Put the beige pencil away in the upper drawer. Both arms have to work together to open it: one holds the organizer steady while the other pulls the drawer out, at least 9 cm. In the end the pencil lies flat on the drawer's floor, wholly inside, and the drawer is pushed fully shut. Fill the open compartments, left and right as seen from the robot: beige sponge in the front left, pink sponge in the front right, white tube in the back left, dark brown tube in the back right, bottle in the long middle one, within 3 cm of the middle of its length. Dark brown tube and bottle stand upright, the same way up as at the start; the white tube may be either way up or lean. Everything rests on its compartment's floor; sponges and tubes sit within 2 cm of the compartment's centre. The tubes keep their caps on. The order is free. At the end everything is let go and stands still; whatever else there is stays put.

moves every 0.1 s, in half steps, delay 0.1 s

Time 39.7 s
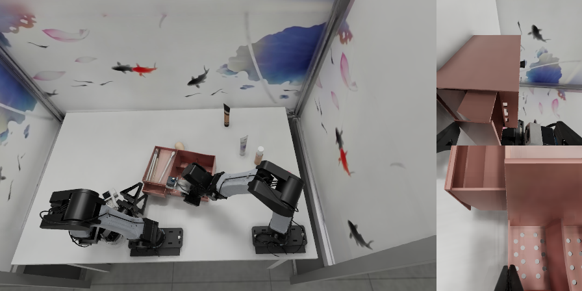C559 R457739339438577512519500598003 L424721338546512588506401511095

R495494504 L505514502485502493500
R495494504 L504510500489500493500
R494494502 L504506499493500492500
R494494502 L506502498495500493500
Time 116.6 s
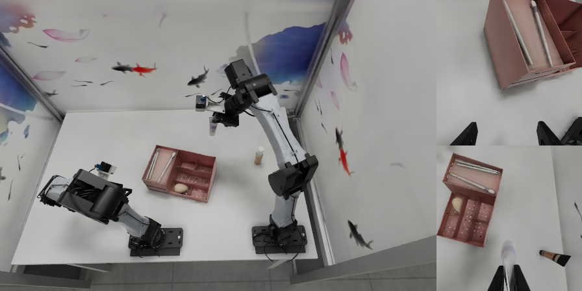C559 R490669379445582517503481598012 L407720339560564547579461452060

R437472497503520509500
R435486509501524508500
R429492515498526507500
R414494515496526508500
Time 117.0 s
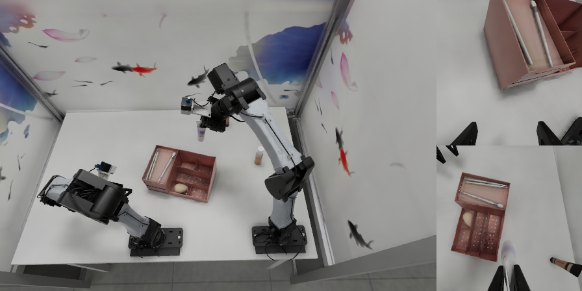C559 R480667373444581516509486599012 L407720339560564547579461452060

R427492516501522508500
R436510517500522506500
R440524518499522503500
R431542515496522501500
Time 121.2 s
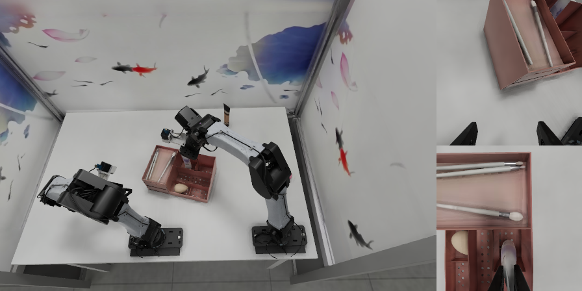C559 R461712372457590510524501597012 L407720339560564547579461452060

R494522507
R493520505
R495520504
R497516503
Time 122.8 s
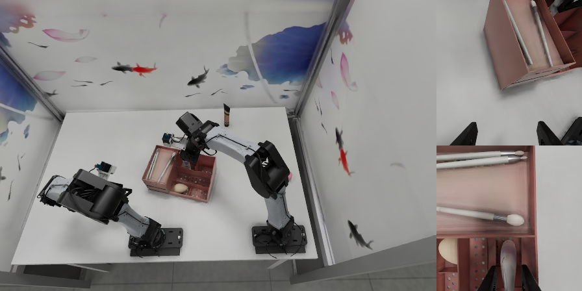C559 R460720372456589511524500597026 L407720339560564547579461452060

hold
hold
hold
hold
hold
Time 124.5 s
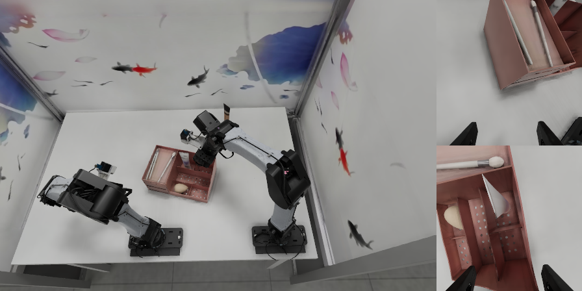C559 R479713368463592513544505590070 L407720339560564547579461452060

R570492506506540500506
R575494507506544500500
R579496505508546499500
R570496504508542499500
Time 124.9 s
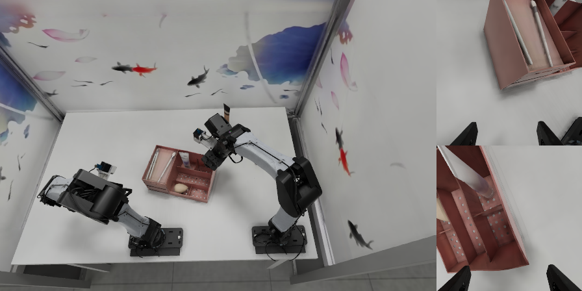C559 R490715367467592519560505580077 L407720339560564547579461452060

R574496505508544499500
R577498506509546501500
R570500506506542500500
R577500506506544500500
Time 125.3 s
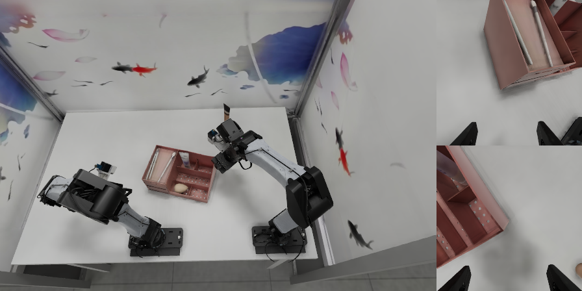C559 R501717366472593524574505567077 L407720339560564547579461452060

R579500505508546499500
R573500503506540498500
R577500501508542497500
R582502502506544498500
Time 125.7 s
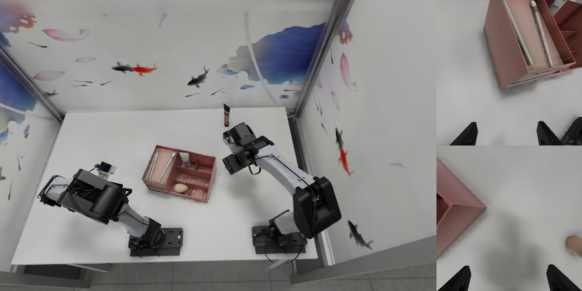C559 R512719365477593528586505551077 L407720339560564547579461452060

R577504500505540496500
R579504501505542496500
R582506498504544494500
R575506496504540494500
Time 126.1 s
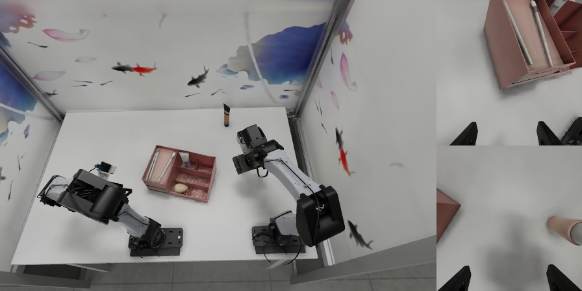C559 R523722364483594531594505534077 L407720339560564547579461452060

R581506496504542494500
R585506494504544494500
R579506494504538494500
R581506494504540494500
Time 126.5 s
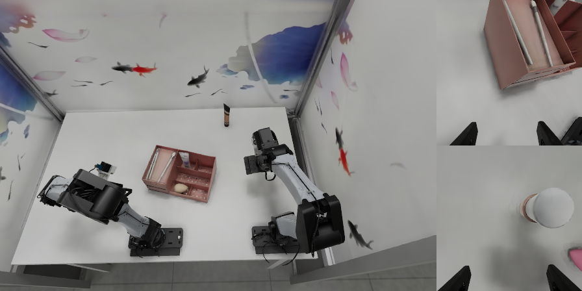C559 R534724363491594532599505514078 L407720339560564547579461452060

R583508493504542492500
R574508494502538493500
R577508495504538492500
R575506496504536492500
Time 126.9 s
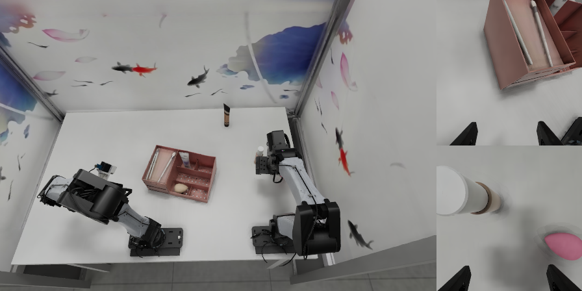C559 R546727362498595532600504496078 L407720339560564547579461452060

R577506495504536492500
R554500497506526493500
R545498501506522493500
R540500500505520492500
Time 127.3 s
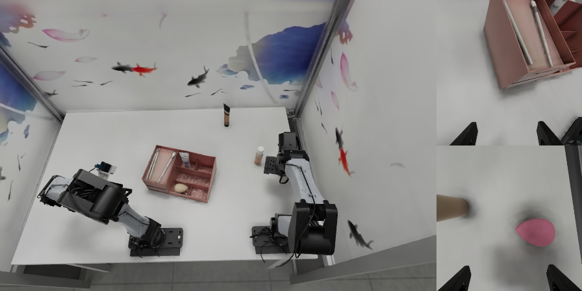C559 R555729361503595530598503481078 L407720339560564547579461452060

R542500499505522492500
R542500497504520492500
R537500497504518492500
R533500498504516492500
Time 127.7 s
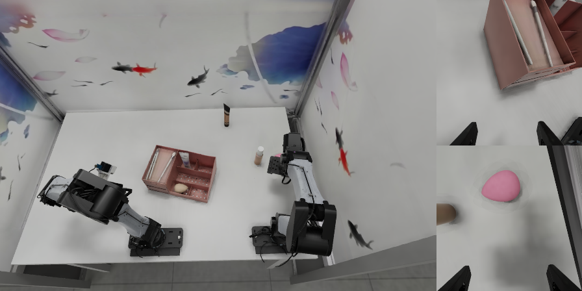C559 R559729361506595531596503473078 L407720339560564547579461452060

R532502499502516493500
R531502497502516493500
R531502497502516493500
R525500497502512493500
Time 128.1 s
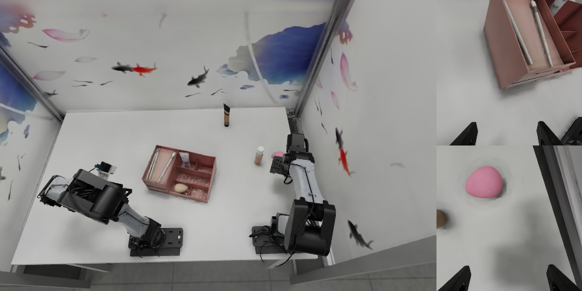C559 R562729360507595530595503468078 L407720339560564547579461452060

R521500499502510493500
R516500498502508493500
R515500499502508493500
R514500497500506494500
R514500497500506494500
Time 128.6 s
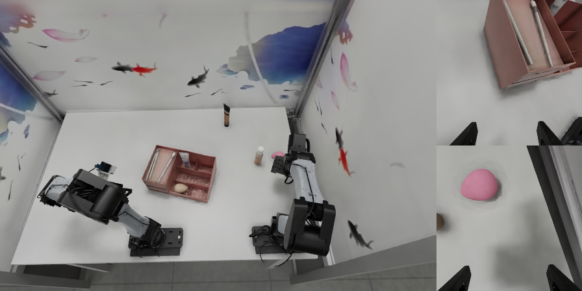C559 R563730360508595531594503467078 L407720339560564547579461452060

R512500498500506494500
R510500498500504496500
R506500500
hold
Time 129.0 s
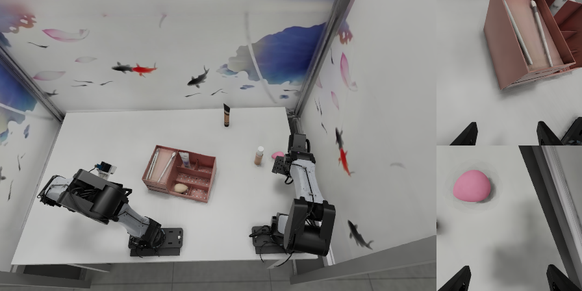C559 R565730360511595530593500464078 L407720339560564547579461452060

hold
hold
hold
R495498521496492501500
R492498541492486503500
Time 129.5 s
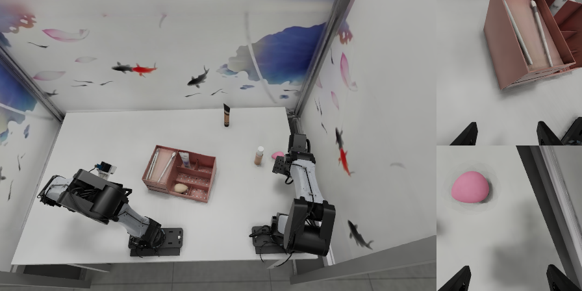C559 R565730360512595530593500464078 L407720339560564547579461452060

R488496571489476504500
R482488585489468504500
R477486583489466506500
R475490565489466506500
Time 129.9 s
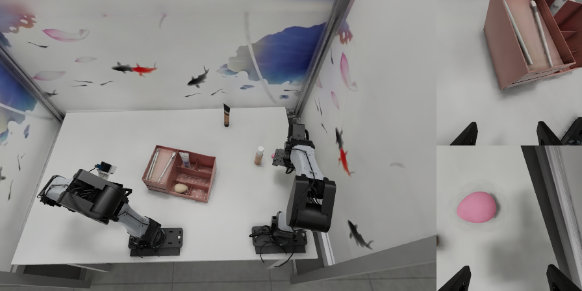C559 R565731370510596524595498470078 L407720339560564547579461452060

R476494545489470506500
R476496532489474506500
R478496527489478506500
R479496523489480506500
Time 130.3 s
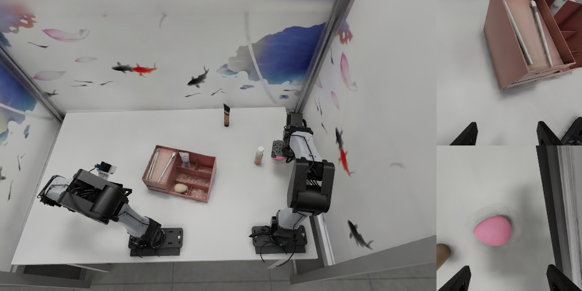C559 R564730378507597522598498480078 L407720339560564547579461452060

R480496520491482505500
R480498516491482505500
R480498516491482505500
R481498518491484505500
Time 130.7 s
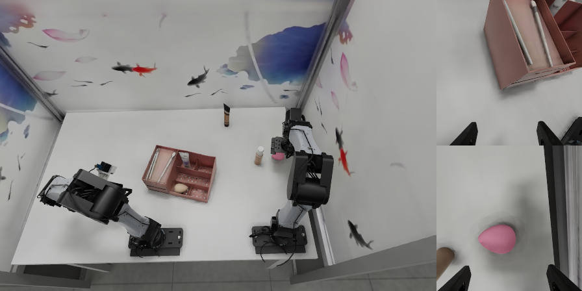C559 R564730382505598519599497485078 L407720339560564547579461452060

R480498514494486507500
R481498507496488506500
R482498502496488506500
R484498502496490506500
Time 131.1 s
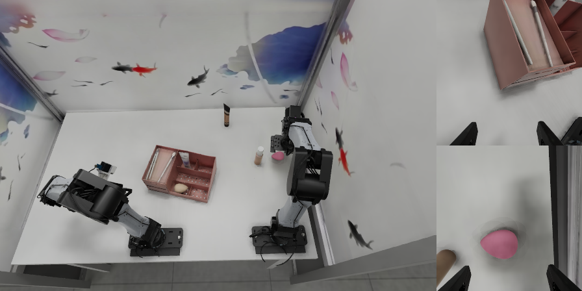C559 R563730384504598518599498488078 L407720339560564547579461452060

R484498502496490506500
R484498502496492506500
R486498503497492503500
R489498500497494503500
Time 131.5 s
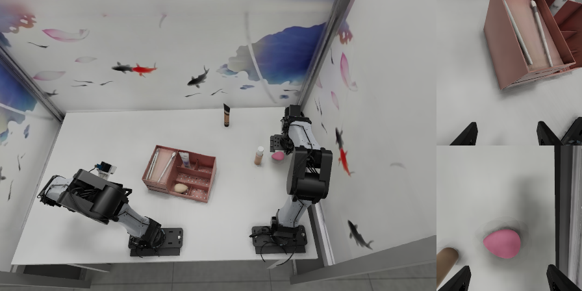C559 R562730384503599517600499491078 L407720339560564547579461452060

R496500500
hold
hold
hold
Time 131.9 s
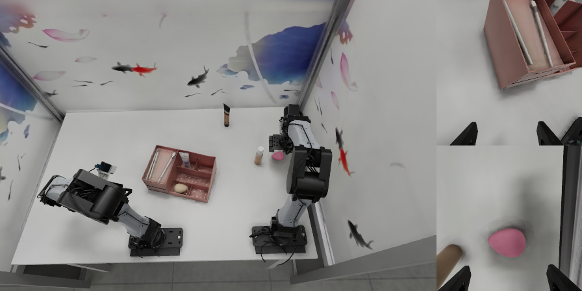C559 R561730384501599516600500493078 L407720339560564547579461452060

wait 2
R501514502502504506500
R499528503503506514500
R498544505503508520500
R496554501501508521500
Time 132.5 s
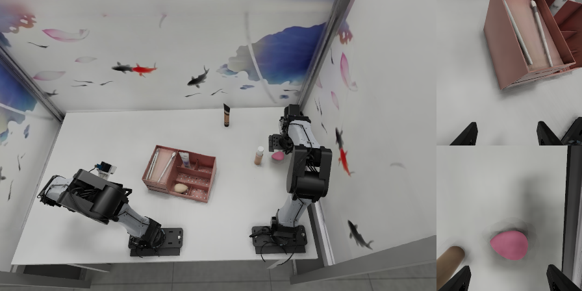C559 R560731385498599516600503493078 L407720339560564547579461452060

R496546500502506516500
R492538503504504511500
R493532505505504509500
R497532503503504508500
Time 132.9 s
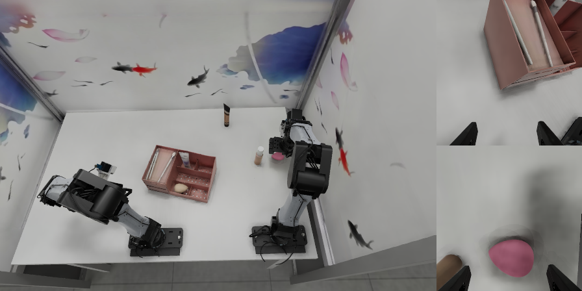C559 R560737385491598517599511490078 L407720339560564547579461452060

R498526501502504506500
R499524498
R499524496
R499528496
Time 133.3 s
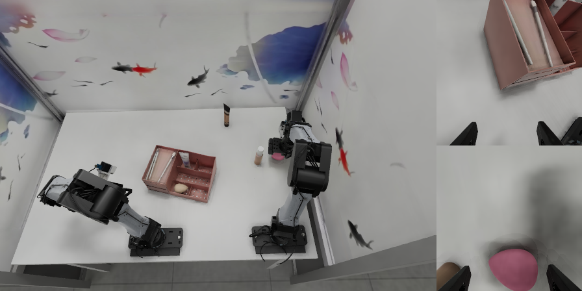C559 R560740386489598518599513490078 L407720339560564547579461452060

R500532494
R500528494
R500520494
R500514494
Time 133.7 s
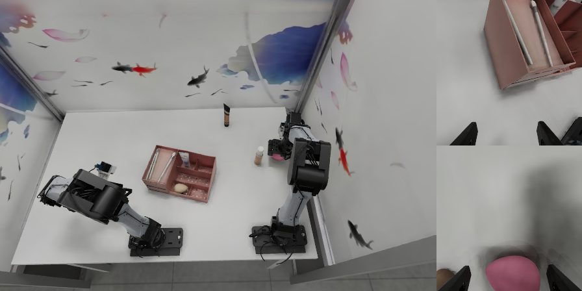C559 R560742386489598518599513490078 L407720339560564547579461452060

R500512494
R499512492
R498512490496504501495
R499510492496504501495
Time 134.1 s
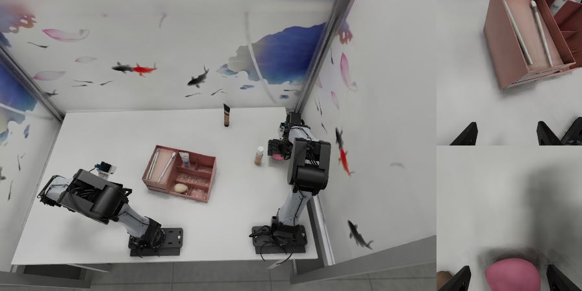C559 R560743386489598519599513491077 L407720339560564547579461452060

R500506496498504501492
R501504497500502500492
R501502497500502500492
R500500500500500500492
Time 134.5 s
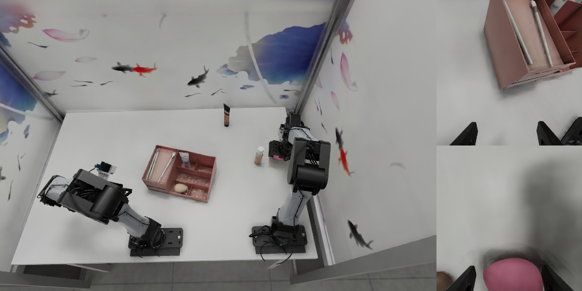C559 R559744385489598517599513489066 L407720339560564547579461452060

R501498502500500500492
R501498502500500500492
R501498502500500500492
R501498502500500500492
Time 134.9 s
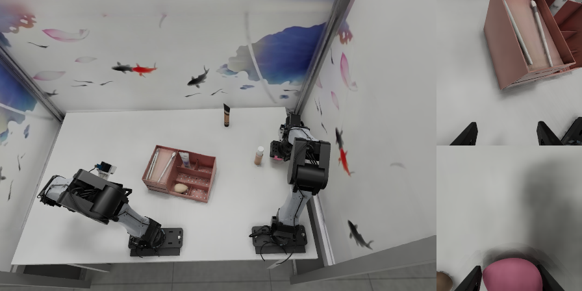C559 R559744385489598517598513489054 L407720339560564547579461452060

R501498502500500500492
R501498502500500500492
R501498502500500500492
R501498502500500500495
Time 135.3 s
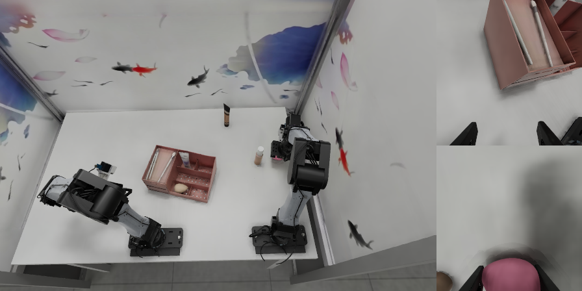C559 R559744385489598517598513489050 L407720339560564547579461452060

R501498502500500500495
R501498502500500500506
hold
hold
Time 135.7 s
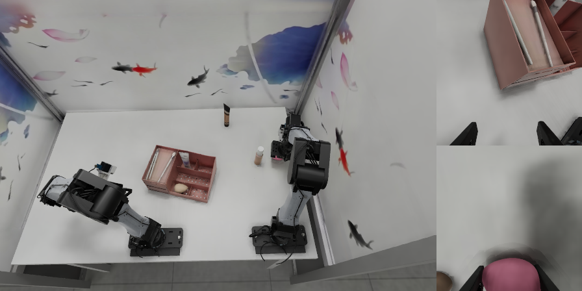C559 R560744385489598517598513489050 L407720339560564547579461452060

hold
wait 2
R500474500
R500450500
R499420503
